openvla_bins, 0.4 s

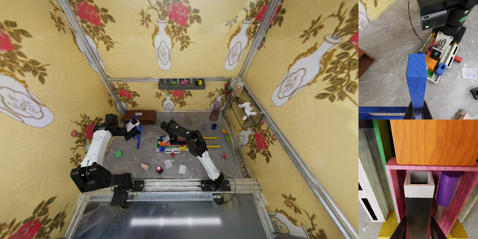R -34 199 934, 17 64 75, -4 -76 65, 30. L -296 94 765, 63 14 76, 53 64 -56, 10. Camera 893, -1 -65 -76

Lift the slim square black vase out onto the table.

128 126 126 128 127 129 0 128 128 128 127 128 128 0
